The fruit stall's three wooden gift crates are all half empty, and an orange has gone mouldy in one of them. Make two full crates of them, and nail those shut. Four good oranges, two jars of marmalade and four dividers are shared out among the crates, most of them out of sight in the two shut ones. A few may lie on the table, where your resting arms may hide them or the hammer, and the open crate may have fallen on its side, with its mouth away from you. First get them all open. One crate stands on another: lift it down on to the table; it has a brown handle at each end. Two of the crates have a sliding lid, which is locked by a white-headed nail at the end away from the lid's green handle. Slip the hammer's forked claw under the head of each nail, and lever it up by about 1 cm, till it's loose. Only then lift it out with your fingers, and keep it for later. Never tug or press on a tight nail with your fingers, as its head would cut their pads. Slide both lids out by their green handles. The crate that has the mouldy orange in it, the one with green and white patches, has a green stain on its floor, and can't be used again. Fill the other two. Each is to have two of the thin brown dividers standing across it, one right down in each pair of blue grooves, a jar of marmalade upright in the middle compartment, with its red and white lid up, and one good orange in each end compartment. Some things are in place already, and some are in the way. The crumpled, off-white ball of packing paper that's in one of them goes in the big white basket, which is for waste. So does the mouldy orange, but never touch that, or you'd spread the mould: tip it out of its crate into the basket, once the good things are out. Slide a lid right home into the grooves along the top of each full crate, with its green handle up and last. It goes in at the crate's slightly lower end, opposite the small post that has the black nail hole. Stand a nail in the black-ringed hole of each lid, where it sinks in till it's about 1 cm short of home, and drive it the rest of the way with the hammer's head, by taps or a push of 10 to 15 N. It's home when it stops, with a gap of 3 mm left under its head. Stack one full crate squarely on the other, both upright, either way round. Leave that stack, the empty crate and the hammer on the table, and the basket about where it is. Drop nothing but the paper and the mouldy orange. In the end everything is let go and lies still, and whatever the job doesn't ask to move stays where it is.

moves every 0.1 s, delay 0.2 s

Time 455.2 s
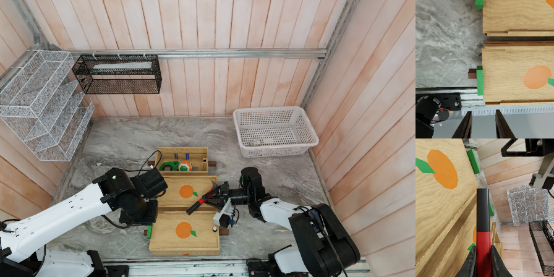C551 R497689334403526500476409535017 L453678312505600506600495502025

R495434491520490508490 L497500497497500503500
R496437479522487509490 L499501499498500503500
R496438473523485511490 L500502499498500502500
R496444467524484512490 L500503500
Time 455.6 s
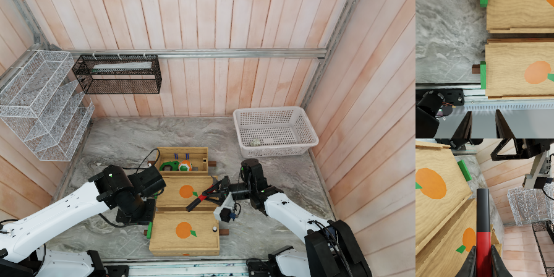C551 R498680332404528497473411537017 L452677311503600504600497502025

R496453462524484512490 L500503500
R496461460523484512490 L500503500
R498473459522485512490 L500502500
R498481460520485513490
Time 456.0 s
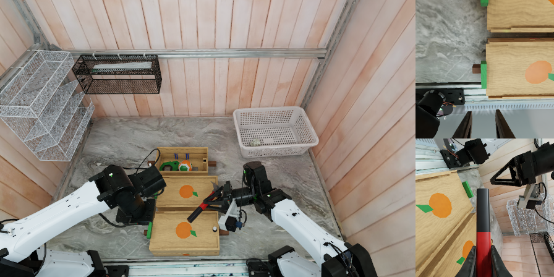C551 R499674320404527489471410532017 L452677311502600504600498502025

R498484462520485513490
R496486468521485514490
R495486474521486515490
R495487480521487515490
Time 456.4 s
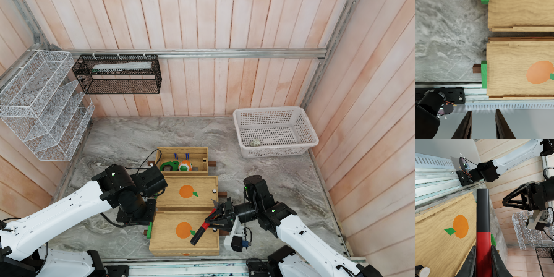C551 R500680307406527479467410530017 L452677310502600503600498502025

R494482486522488517490
R492474492524490518490
R491473497524490518490
R491472499523491518490
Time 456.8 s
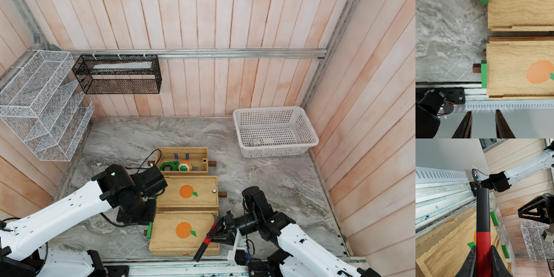C551 R502688299408528473464412531017 L452677310502600503600498502025

R491473502522491518490
R491474501522491518490
R490473502522491518490
R490472502522491518490
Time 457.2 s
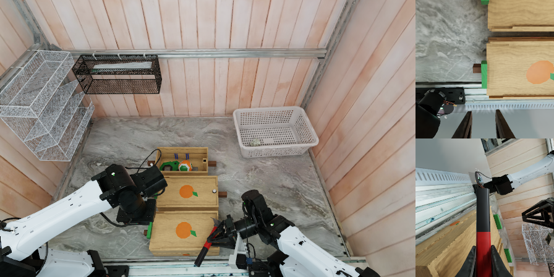C551 R502690298408527471464411529017 L452677311502600503600498502025

R490473503521491517490
R490471504521492517490
R490470504521492517490
R491470504520493517490
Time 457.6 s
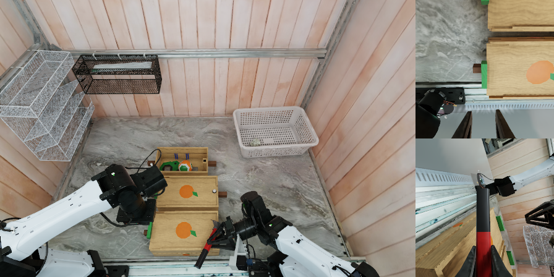C551 R502692297409527469464411528017 L452677311502600503600498502025

R491470504520493516490
R491470504520493516490
R491471504519494515490
R491471505518494515490
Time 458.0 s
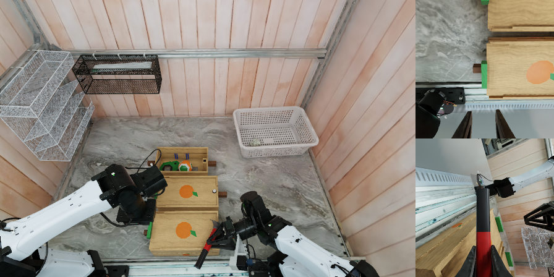C551 R502691297409526469465410527017 L452677311502600503600498502025

R492472506518495514490
R492474508517497513490
R493479509514499510490
R494485509511500507490
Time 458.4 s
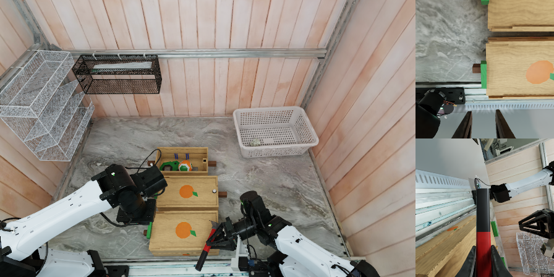C551 R501688296409522465471406519017 L452677311502600503600498502025

R496492508507501504490
R498497505503501501490
R499501503
R500503502
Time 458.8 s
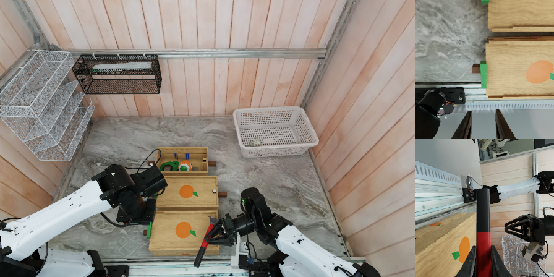C551 R499683298408518467478403509017 L452677311502600503600498502025

R500503502
R500503501
R500502501
R500502501
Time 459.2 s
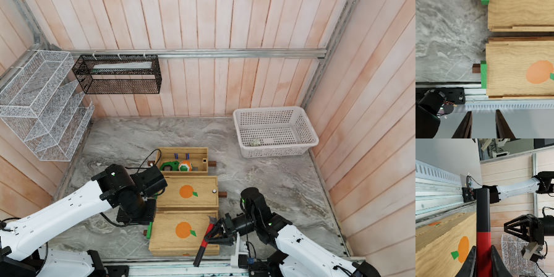C551 R499684298408519466477403509017 L452677311502600503600498502025

R500502501
R500502501
R500502501
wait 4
R501516500
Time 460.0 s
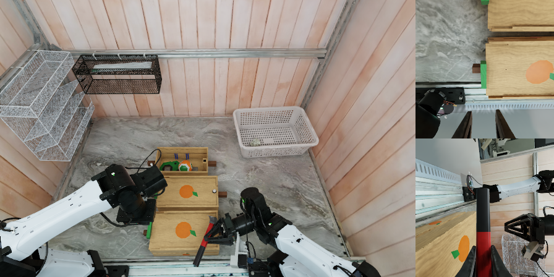C551 R499684299407519467477403509017 L452677311502600503600498502025

R501531500
R502541499
R502530498
R502514498503500502490
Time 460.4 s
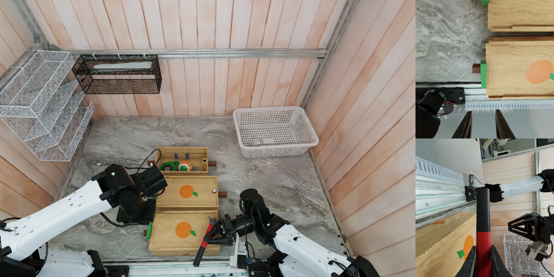C551 R499691299408520467475404511017 L452677311502600503600498502025

R503490496
R503469495497501498490
R503470496497501498490
R502482497496500498490
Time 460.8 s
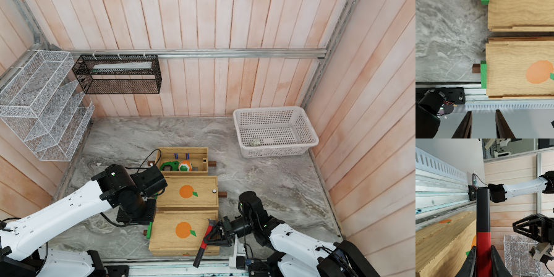C551 R499689299407518467478403507017 L452677311502600503600498502025

R503512496493500495490
R503525495493500495490
R503526496496500497490
R503523497
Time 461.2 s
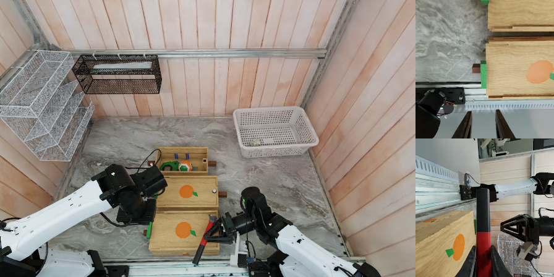C551 R499684299407519467478403508017 L452677311502600503600498502025

R501516499
R500512499503500502490
R501511498503500502490
R501510498502500502490
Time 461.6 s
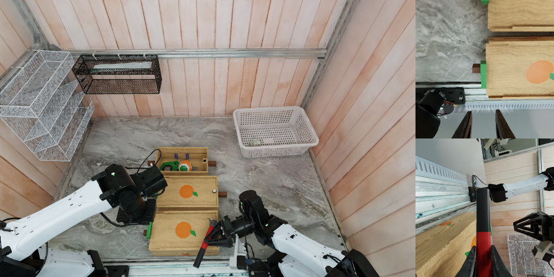C551 R499691299408520467475404512017 L452677311502600503600498502025

R502512498
R502514497
R503513496
R504512494497500498490
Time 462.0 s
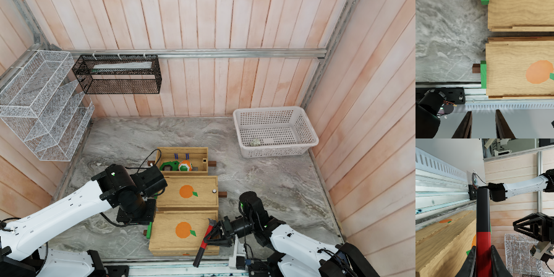C551 R498692299407518468478403507017 L452677311502600503600498502025

R504511494496500497490
R505511493495500497490
R505511493495500497490
R505511493495500497490
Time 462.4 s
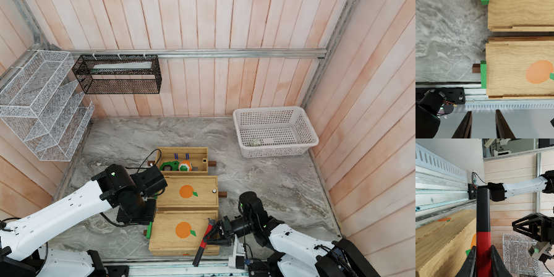C551 R498692300407518468479402506017 L452677311502600503600498502025

R505511493495500497490
R504511494495500497490
R504510495494500496490
R503509495493500496490
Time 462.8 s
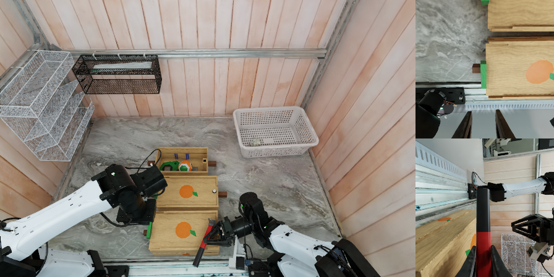C551 R498692299407517468481402503017 L452677311502600503600498502025

R503509496493500496490
R503509496494501496490
R503507496494501496490
R502507497495501496490
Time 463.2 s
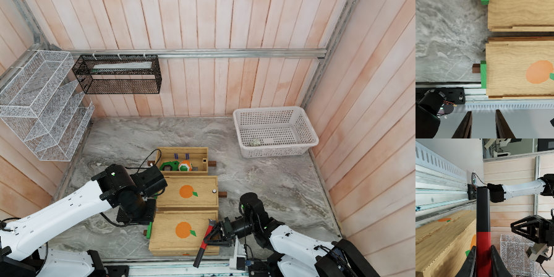C551 R499692299407517467481402503017 L452677311502600503600498502025

R502508498494501496490
R502507498495501496490
R501507498495501496490
R501507498495501496490
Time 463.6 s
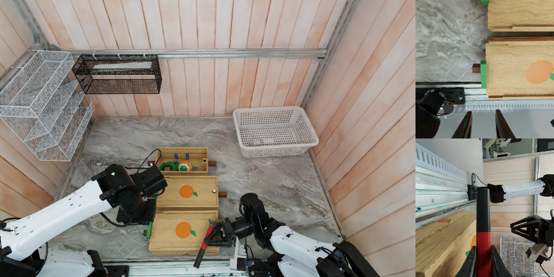C551 R499692299407517467481402503017 L452677311502600503600498502025

R501507498495501496490
R502507499495501496490
R502507499495501496490
R501507498495501496490
R501507498494501496490
R501507498494501496490
R501507499494501496490
R503492497491501494490
R504478494489501493490
R503464496488503492490
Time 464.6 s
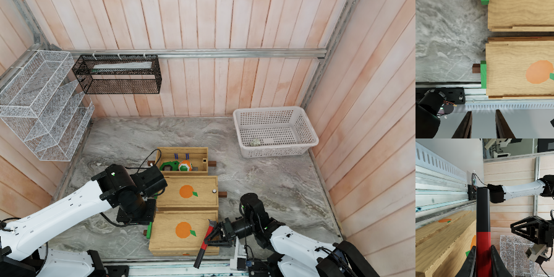C551 R499692299407517467480402504017 L452677311502600503600498502025

R500451503494504495490
R496444510499508497490
R495440514504511499490
R499449513505514498490
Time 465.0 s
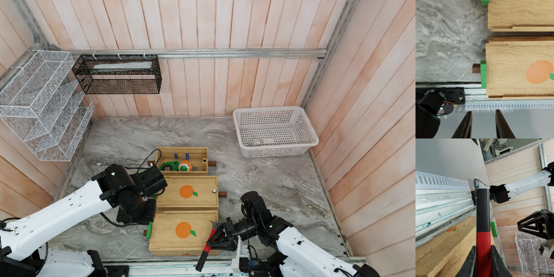C551 R501686296409524467467409525017 L452677311502600503600498502025

R501456513504516497490
R505463515503517497490
R507466517503517497490
R511468521504517498490
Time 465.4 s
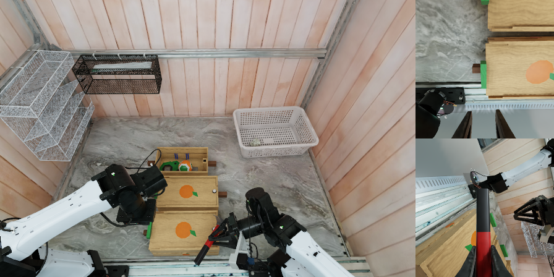C551 R504680297408534479460417539017 L452677311502600503600498502025

R513469523505517499490
R517473526506517499490
R519476526507516499490
R522478531507516498490
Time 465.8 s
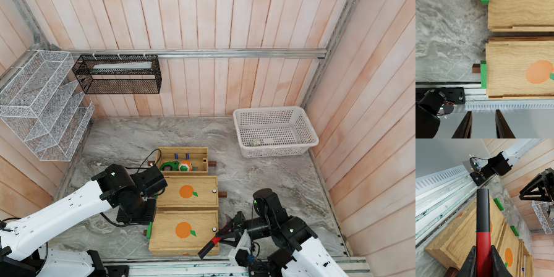C551 R511681300410543492460429558017 L452677311502600503600498502025

R524482534508515497490
R525486536507514496490
R525489536508514495490
R526492536509513494490
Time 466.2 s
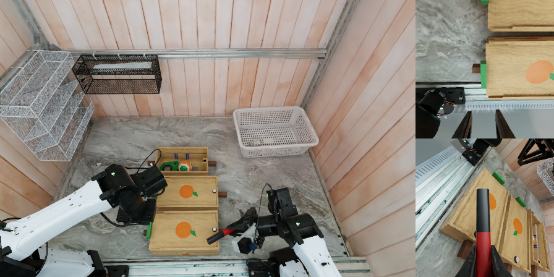C551 R520684307415552506471443577017 L452677311502600503600498502025

R527493537510513492490
R529495540510513491490
R531497542510513490490
R534499545509513490490
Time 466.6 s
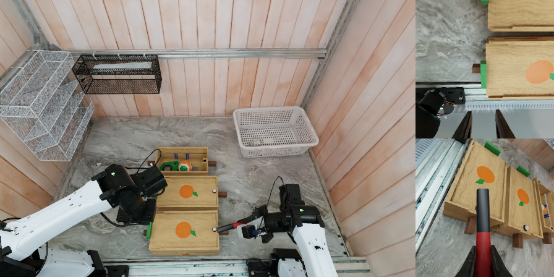C551 R529689312421560515484456588017 L452677311502600503600498502025

R536501546508512490490
R529496542511508491490
R530497543511507491490
R533499546510507491490
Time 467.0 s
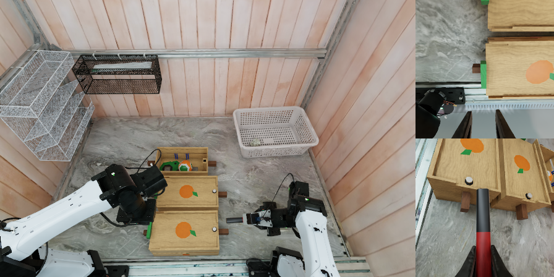C551 R538695318428567518497472596017 L452677311502600503600498502025

R534498547511507492490
R537501548510507492490
R540504549508507493490
R541504549508507492490
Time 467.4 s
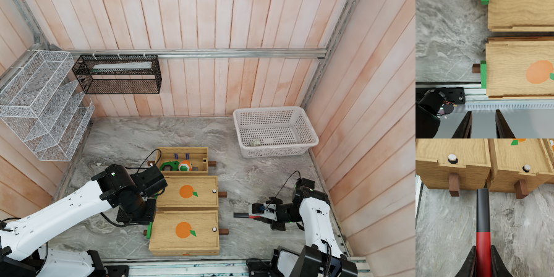C551 R545699322431570517507483598017 L452677311502600503600498502025

R543506551508506493490
R544507550507505494490
R544507549506505495490
R539505544509503494490
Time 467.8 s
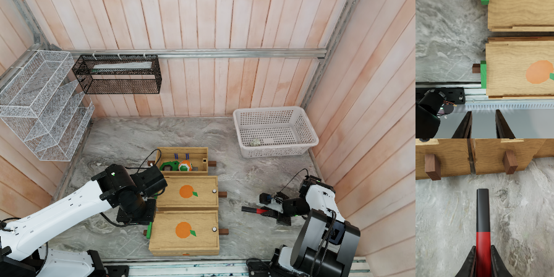C551 R554704329432572515518496598017 L452677311502600503600498502025

R534503539510502494490
R531501536510501494490
R530500536509501494490
R527499534509501494490
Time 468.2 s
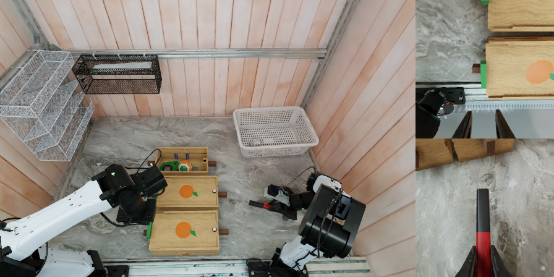C551 R561708335431571514523503597017 L452677311502600503600498502025

R524498530510500494490
R522498528509500494490
R522497527509500494490
R521497527509501494490
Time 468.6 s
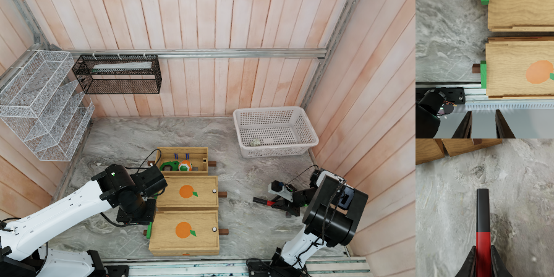C551 R565710338431572513525506597017 L452677311502600503600498502025

R521497526509501495490
R519497525509500495490
R518496524509500495490
R515494522510499494490
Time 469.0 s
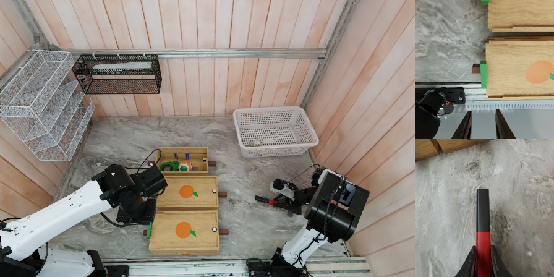C551 R567711340431572513527509596017 L452677311502600503600498502025

R514493521510499494490
R514494521511499494490
R514493521511499494490
R512495519510499495490
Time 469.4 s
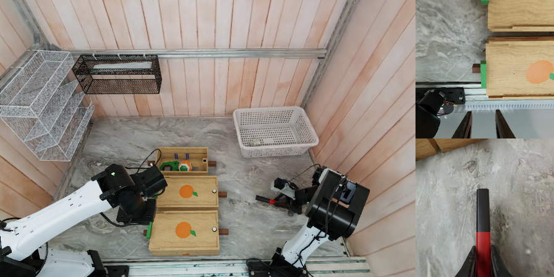C551 R568711340432572513528509596017 L452677311502600503600498502025

R509497514508499496490
R505498509506499497490
R502499505504499499490
R501499503
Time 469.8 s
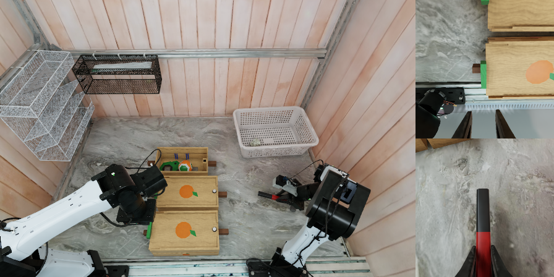C551 R571710344435574517527502596017 L452677311502600503600498502025

R500498502
R500498501
R499498501
R499498501
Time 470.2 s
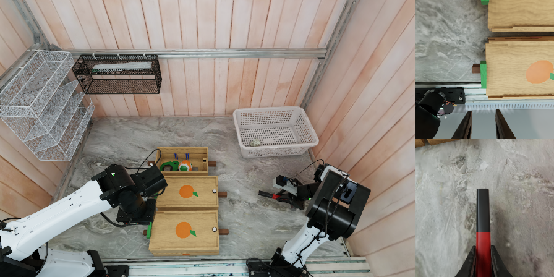C551 R571710345435574518526500596017 L452677311502600503600498502025

hold
hold
hold
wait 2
R500505500
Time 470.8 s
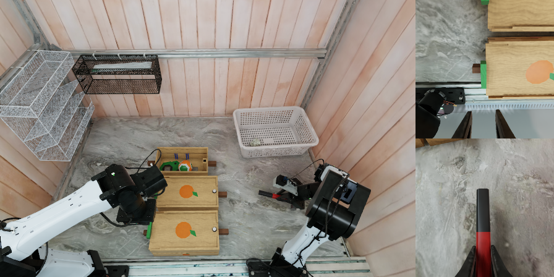C551 R571710345435573519527499596017 L452677311502600503600498502025

R501510501501500499490
R501514501
R500517499
R498517497
R497518496497500502490
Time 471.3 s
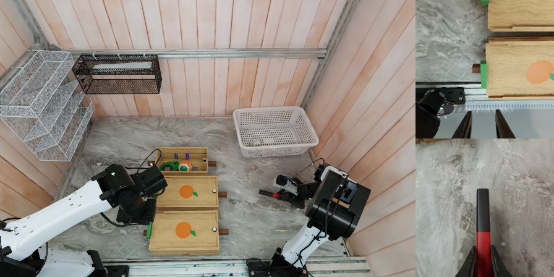C551 R572711347436574521527496596017 L452677311502600503600498502025

R497518496497500502490
R497518495497500502490
R496515495497500501490
R496514495497500501490
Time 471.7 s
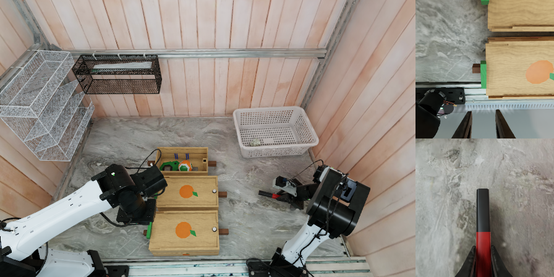C551 R572714347436574521527496596017 L452677311502600503600498502025

R496513494497500502490
R496513494497500502490
R496511494497500502490
R496510494497500502490
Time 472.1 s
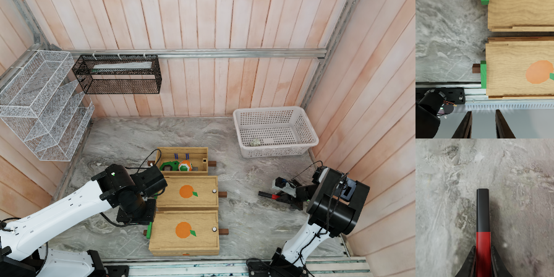C551 R572716347436574521527496596017 L452677311502600503600498502025

R496509494497500502490
R496509494497500502490
R497507495497500501490
R498504497
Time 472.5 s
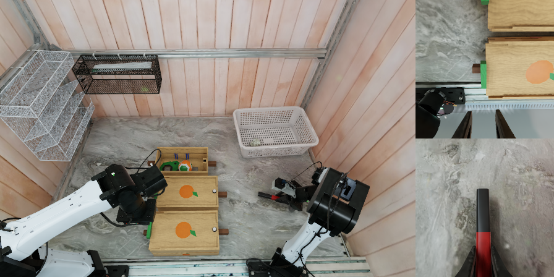C551 R572717346435574520527498596017 L452677311502600503600498502025

hold
hold
hold
hold
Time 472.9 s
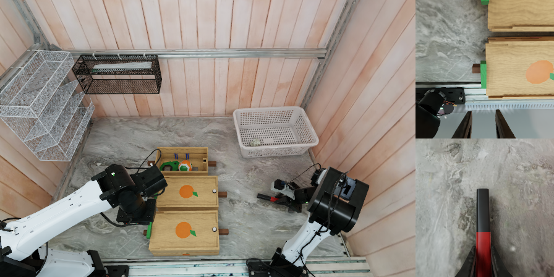C551 R571718345435573519527498596017 L452677311502600503600498502025

R500500499499500500526 L488497510496516496517
R500500499499500500526 L475494520492533491517
R500500499499500500521 L466495531492540487508
L467496533494543484500
L474502534496544482500
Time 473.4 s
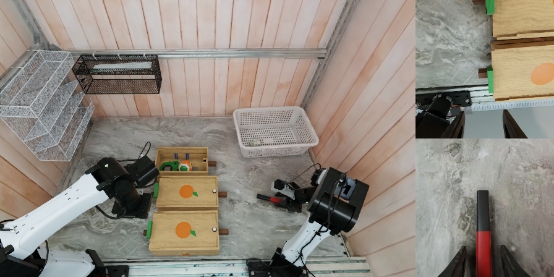C551 R571718345435573519527498596041 L444676318507600498599493490041

L479506536498544480500
R498487496498500501500 L485510537501543478500
R495474492496501503500 L488511538505541476500
R490458498498499501500 L494514538509539475500
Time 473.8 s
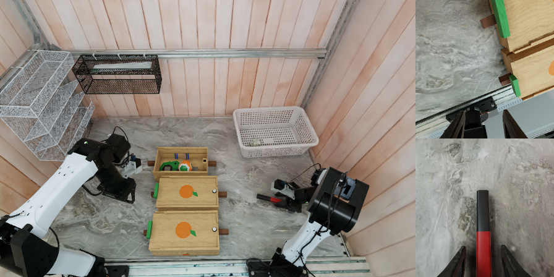C551 R571718345434573519527500596042 L432679331519597488589478460041

R487445506501498499500 L498516539512537474500
R471446510503496498500 L503518538516535474500
R454455508502495499500 L506520537518533474500
R440469505501494501500 L511521534521531474500
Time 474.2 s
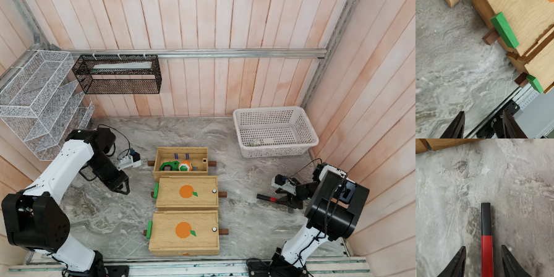C551 R568705346435574517525499597042 L427685342535592484566464434041

R437478506502496502500 L515523531523529474500
R436489508503496503500 L520525524525527475500
R437496512505496504500 L523528518526526476500
R440506513506494504500 L528528510527523477500
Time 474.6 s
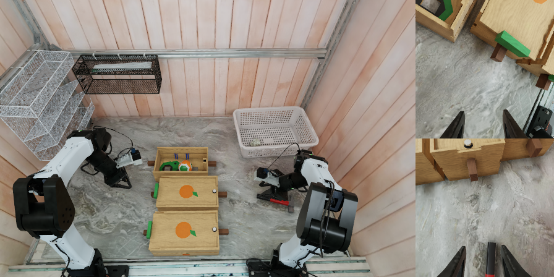C551 R547698346433574509513500599042 L427693351550586489538467413041

R442513511506493505500 L531527506527521478500
R458518511505495505500 L532523498525518480500
R471522511504496505500 L533516495524516482500
R485520512503498504500 L529506495521512486500
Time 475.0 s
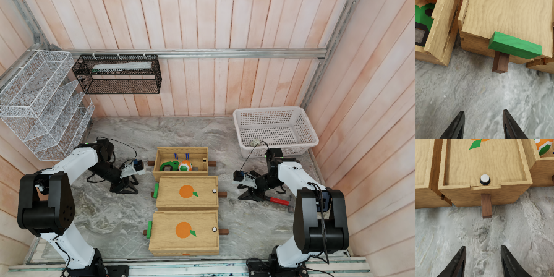C551 R527703344431572500501501600042 L433705349562578494515480403041

R491515511504499503500 L526499497518510488500
R493505510505499503500 L520494500514507490500
R494500508505499503500 L516494499510505491500
R495498508505499503500 L513494498507504493500
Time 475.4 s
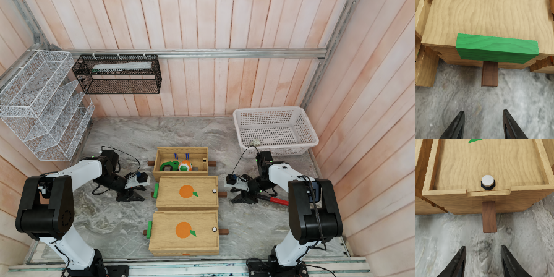C551 R525709345430571498501503600042 L438709347567574498505493400041

R496498507504499502500 L511492498505503494500
R496499506504499502500 L511491498504503494500
R496499506504499502500 L510491497503502494500
R497498505503499502500 L510492496502502494500
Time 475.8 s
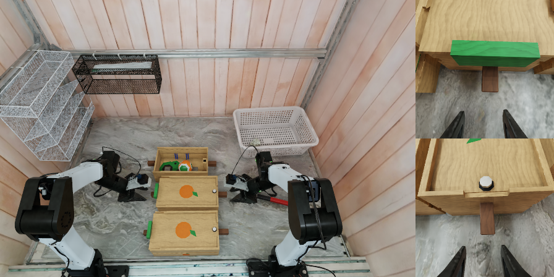C551 R525709346430571499501502600042 L439710347568573500503497400041

R498499503 L510492496502502494500
L508493496502502495500
L505495498501501497500
L503498499
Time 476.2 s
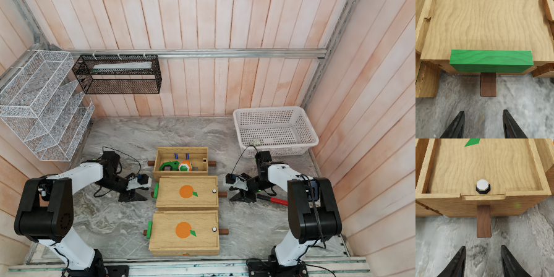C551 R524709347428570500500500600042 L441708346571571500502498400041

hold
hold
hold
hold
